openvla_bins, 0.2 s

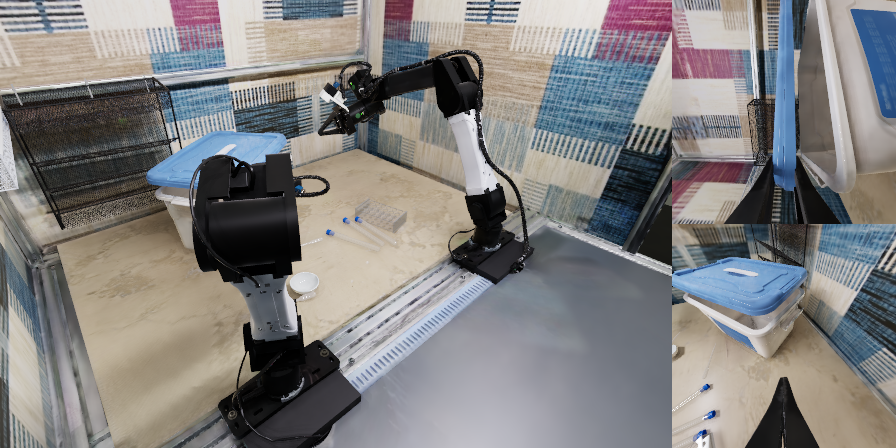R -41 -279 1073, -88 48 2, -27 -52 81, 0. L -213 -85 764, -54 -45 71, 1 84 54, 18. Camera 564, 0 -84 -54

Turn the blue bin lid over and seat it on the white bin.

128 128 128 128 128 128 0 125 134 134 122 132 130 0
